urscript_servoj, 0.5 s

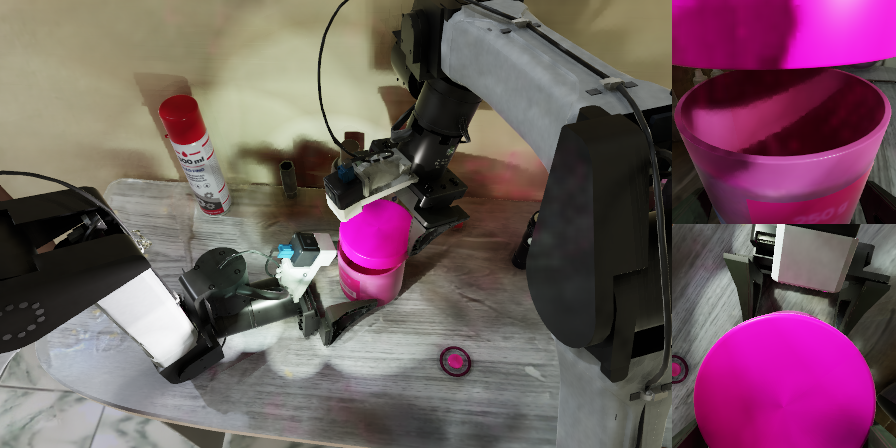R joints 18 120 108 -85 -19 -109, 337 -141 126, -23 27 -93, 81 58 -3, 88. L joints -46 138 49 83 20 2, 311 -97 33, 40 -91 -10, -91 -41 1, 91. Camera 3 -113 595, 57 7 -82, 7 -100 -4
servoj([0.3172, 2.1000, 1.8795, -1.4918, -0.3359, -1.8959]) # right
rq_move(12) # right
servoj([-0.8038, 2.4029, 0.8478, 1.4468, 0.3428, 0.0295]) # left
rq_move(2) # left

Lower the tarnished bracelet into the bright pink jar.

servoj([0.1634, 1.8697, 1.5907, -1.3913, -0.3557, -1.7764]) # right
rq_move(124) # right
servoj([-0.7318, 2.0384, 0.6355, 1.0684, 0.4463, 0.1851]) # left
rq_move(0) # left
